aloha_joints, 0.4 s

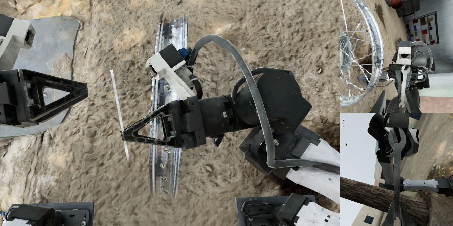R joints 47 73 55 29 -55 82, 145 47 545, -21 97 11, 28 17 -95, 7. L joints -10 59 76 -45 63 -49, 203 122 562, 25 -95 -21, -23 -26 94, 25. Camera 60 -1 870, 33 -2 -94, -3 -100 1
[-0.179, 1.031, 1.329, -0.778, 1.103, -0.853, 0.27, 0.812, 1.275, 0.960, 0.502, -0.957, 1.423, 0.07]

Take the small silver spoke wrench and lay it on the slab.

[-0.263, 0.992, 1.313, -0.666, 1.057, -0.956, 0.28, 0.813, 1.333, 1.035, 0.521, -0.969, 1.440, 0.00]
